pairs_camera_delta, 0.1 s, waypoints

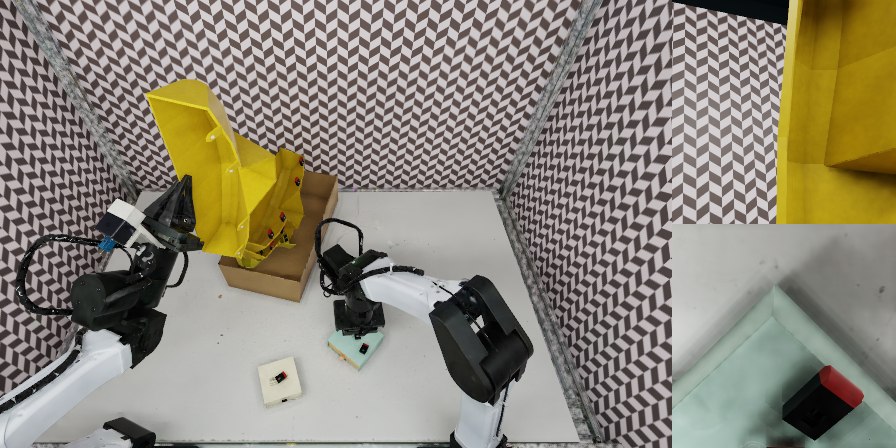R 46 236 867, -1 62 78, 100 -7 7, 28. L -223 -61 572, 39 -92 -9, 89 40 -22, 3. Camera 870, 0 -64 -77

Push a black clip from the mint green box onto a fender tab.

R: position x=+1 y=+6 z=+2 rotation rx=-0.3 ry=+0.0 rz=+0.0 grip=+1 | L: position x=+0 y=+0 z=+0 rotation rx=+0.1 ry=+0.0 rz=+0.0 grip=-3
